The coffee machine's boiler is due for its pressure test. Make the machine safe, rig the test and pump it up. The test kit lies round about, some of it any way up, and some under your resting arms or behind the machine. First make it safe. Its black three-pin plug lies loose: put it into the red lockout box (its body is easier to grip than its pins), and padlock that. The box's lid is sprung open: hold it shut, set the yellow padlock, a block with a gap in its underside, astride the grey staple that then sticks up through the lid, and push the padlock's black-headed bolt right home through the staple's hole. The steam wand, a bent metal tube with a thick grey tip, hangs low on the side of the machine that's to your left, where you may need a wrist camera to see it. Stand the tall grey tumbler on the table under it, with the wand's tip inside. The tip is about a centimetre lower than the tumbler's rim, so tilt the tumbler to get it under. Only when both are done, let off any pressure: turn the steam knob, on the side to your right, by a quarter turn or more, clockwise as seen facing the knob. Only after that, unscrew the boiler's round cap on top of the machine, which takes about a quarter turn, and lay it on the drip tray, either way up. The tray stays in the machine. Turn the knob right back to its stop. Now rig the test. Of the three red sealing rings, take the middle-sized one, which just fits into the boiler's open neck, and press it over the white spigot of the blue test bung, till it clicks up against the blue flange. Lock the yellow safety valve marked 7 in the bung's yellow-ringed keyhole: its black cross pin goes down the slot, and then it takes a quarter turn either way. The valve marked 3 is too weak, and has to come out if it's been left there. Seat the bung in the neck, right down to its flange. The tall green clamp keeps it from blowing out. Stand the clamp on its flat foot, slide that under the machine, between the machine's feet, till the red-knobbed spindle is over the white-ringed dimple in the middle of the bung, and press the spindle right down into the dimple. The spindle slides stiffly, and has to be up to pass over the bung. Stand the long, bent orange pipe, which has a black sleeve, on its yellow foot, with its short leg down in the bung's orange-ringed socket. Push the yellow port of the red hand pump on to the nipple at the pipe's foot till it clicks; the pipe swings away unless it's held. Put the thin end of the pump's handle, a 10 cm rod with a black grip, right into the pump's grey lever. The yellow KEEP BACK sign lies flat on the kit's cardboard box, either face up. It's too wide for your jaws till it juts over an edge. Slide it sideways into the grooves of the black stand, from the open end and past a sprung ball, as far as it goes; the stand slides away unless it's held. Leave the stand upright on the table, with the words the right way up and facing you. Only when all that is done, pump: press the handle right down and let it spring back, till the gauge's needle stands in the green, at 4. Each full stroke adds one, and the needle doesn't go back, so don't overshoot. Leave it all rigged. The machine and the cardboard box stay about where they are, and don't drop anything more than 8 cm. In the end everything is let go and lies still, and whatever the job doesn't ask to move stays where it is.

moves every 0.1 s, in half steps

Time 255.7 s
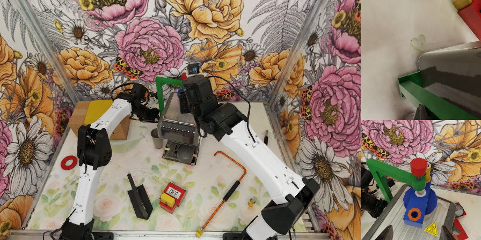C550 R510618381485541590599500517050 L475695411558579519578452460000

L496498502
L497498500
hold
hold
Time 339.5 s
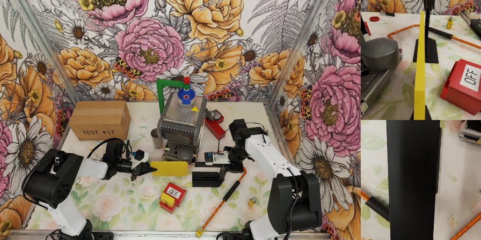C550 R546693344474597501501499600014 L475698347596526502503496400005

L501494490503504494495
L500492492503504494495
L501492493501504496495
L503492494501504496495
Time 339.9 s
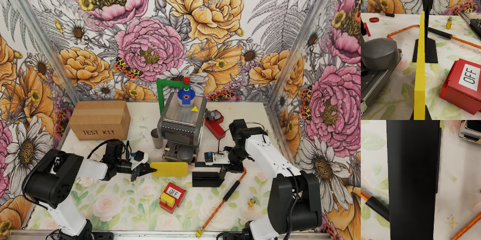C550 R546693344474597501501499600014 L475698346597526502503498400005

L501492496
L501494496
L500496497
hold
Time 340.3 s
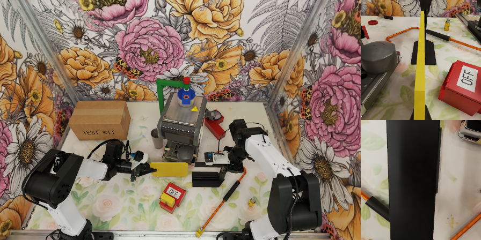C550 R546693344474597501501499600014 L475697346597524501501498400005

hold
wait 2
L507502501499502501495
L513502501499504501495
L517504502499506501495
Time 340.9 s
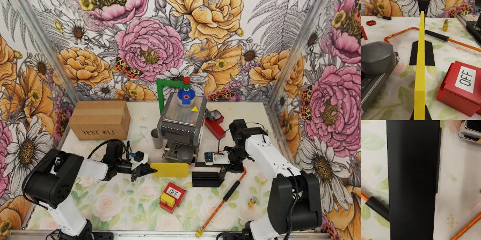C550 R546693344474597501501499600014 L476697345597524499500498400005

L520504508500506500495
L520506511500506500495
L520506511
L517502511500504500495
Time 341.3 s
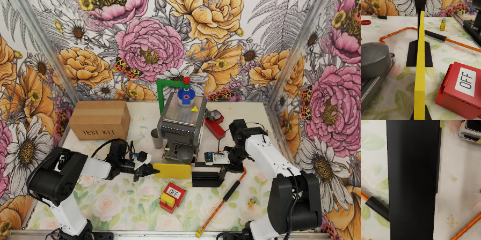C550 R546693344474597501501499600014 L478698345597524496497497400005

L512500511
L507498513
L504500510
L504500510
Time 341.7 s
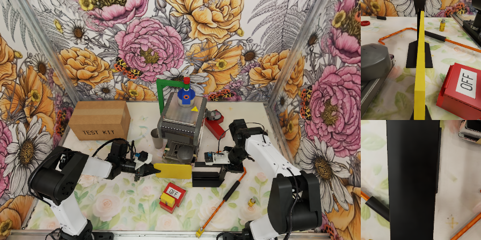C550 R546693344474597501501499600014 L479698345597524496496497400005

L504500510
L503500508
L503500506
hold
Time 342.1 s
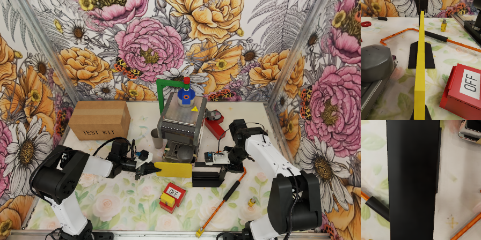C550 R546693344474597501501499600014 L479698347597524496496498400005

hold
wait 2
L503500494501496501495
L507500490501492501495
L511500488504490501495
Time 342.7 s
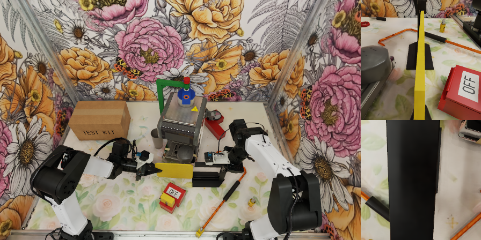C550 R546693344474597501501499600014 L480698345597524495496496400005

L513500493506488503495
L509494503509488503495
L509490511510490501495
L509490511510490501495
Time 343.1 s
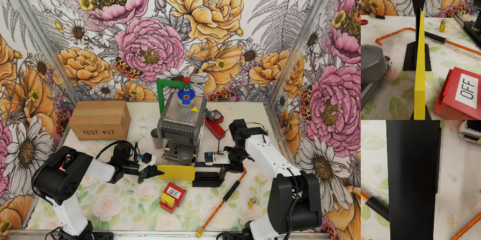C550 R546693344474597501501499600014 L483699344597524496497496400005

L511492508508492500495
L509492508508492500495
L506492508508494500495
L503492508510494498495
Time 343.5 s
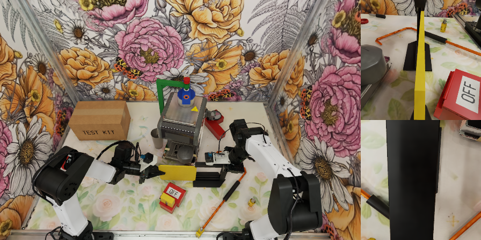C550 R546693343475597501502499600014 L484699343597525497498495400005

L502492510510494498495
L502490510511494500495
L502490510511496500495
L502490510511496500495
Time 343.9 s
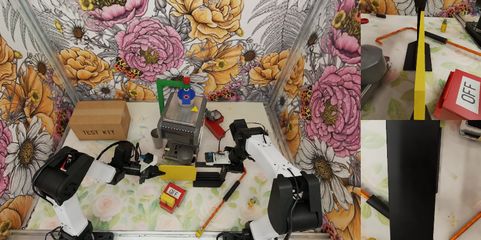C550 R546693343475597501502499600014 L484699343597525498499495400005

L502490510510496498495
L502490510510496498495
L502490510508496500495
L500490511508498500495
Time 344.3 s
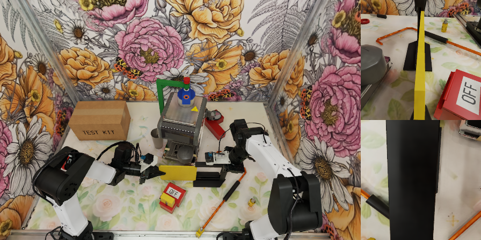C550 R547693343475597501502499600014 L484699343597525498499495400005

L499492510508498500495
L500492508507498498495
L500492508507498498495
L499492507506498500495
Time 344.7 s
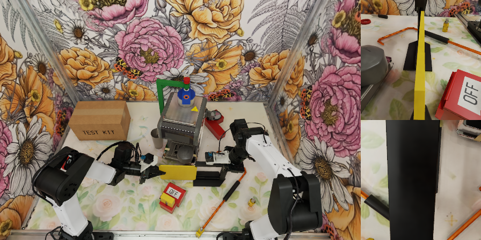C550 R547693344475597502502498600014 L484699344597525499500497400005

R497502497 L500492506
R498502496 L502494504
R497502492 L501494501
R497502492 L501496501
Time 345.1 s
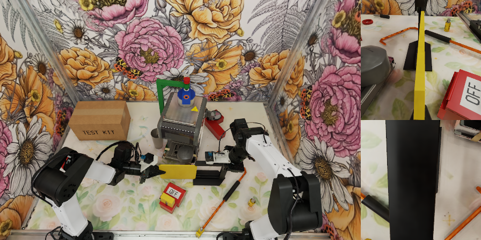C550 R547693345475597503502497600014 L484698344597526501501498400005

R497502492 L501496501
R498502490 L493496496
R498502490 L487498493499498499495
R497502492 L483500489
R500502492 L484500490
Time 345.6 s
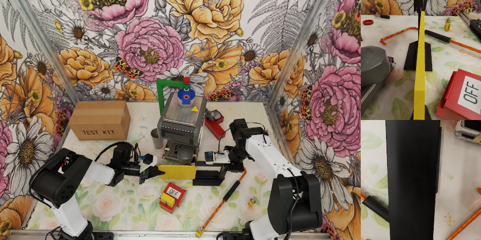C550 R546693344475597503502497600014 L483698343597526501502499400005

R501502493 L483502492496498499495
R503502494 L480504492494496500495
R503502494 L477506489493496499495
R503502497 L476510491492494500495
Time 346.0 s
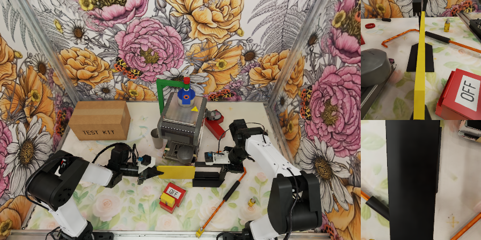C550 R546693343475597501502499600014 L482696343597524503502504400005

L479516491487496502495
L480526489479496505495
L481532488476496505495
L484534485475496506495
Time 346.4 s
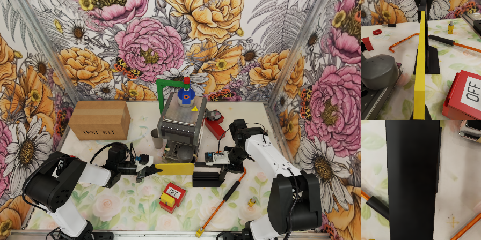C550 R546693343475597501502499600014 L481694345597523506504510401005

L488536478472498506495
L488538475469500506495
L490536476472500506495
L492532479475500506495
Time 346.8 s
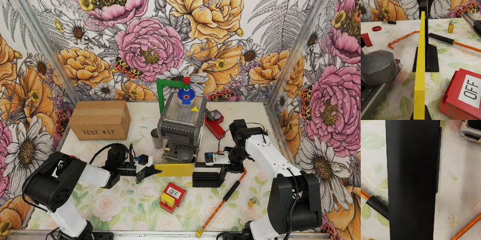C550 R546693343475597501501499600014 L480696344597524506505505400005

L494526483480502503495
L497518489486502503495
L500512492492502500495
L500504494
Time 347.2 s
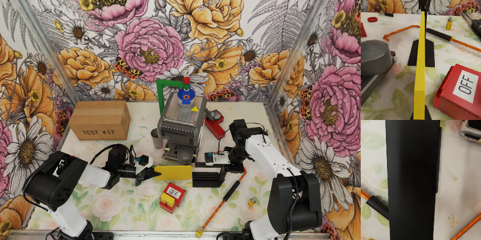C550 R546693343475597501501499600014 L479698342596526505506497400005

L501500496
hold
hold
hold
